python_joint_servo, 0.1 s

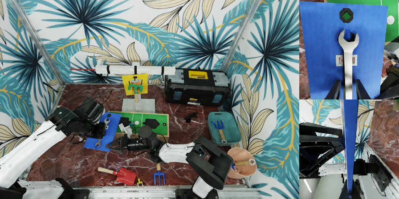R joints 53 93 38 49 -40 84, 172 102 205, -5 100 -7, 3 -7 -100, 4. L joints -36 74 76 -71 -1 -26, 229 142 222, 29 -19 -94, -18 -97 14, 27. Camera -108 -64 896, 62 -2 -78, 0 -100 2
right.servo_j([0.931, 1.621, 0.666, 0.858, -0.691, 1.461])
right.gripper.move(0.004)
left.servo_j([-0.622, 1.295, 1.328, -1.237, -0.020, -0.461])
left.gripper.move(0.027)

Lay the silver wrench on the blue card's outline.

right.servo_j([0.929, 1.618, 0.665, 0.863, -0.688, 1.459])
right.gripper.move(0.000)
left.servo_j([-0.623, 1.297, 1.337, -1.241, -0.023, -0.459])
left.gripper.move(0.028)
